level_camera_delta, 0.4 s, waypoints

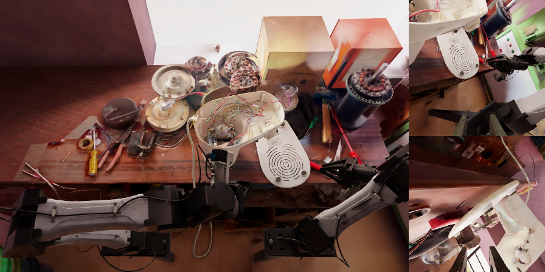R 389 791 317, -78 51 36, -61 -48 -63, 26. L 90 626 207, 71 51 49, 69 -66 -30, 27. Camera 858, -2 87 50, 100 2 0

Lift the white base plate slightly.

R484528477481551568501 L500500500500500500499
